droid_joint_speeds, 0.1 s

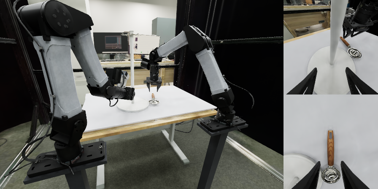R joints 27 121 95 -54 11 46, 407 -134 66, 23 -9 -97, -34 -94 0, 51. L joints -39 92 23 46 -2 -2, 313 66 95, 74 -54 -40, -59 -81 2, 71. Camera -326 180 341, 89 -27 -36, -30 -96 0

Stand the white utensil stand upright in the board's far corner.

[0.00, 0.00, 0.00, 0.00, 0.00, 0.00, 0.46, -0.01, 0.00, 0.00, 0.01, -0.01, -0.01, 0.25]
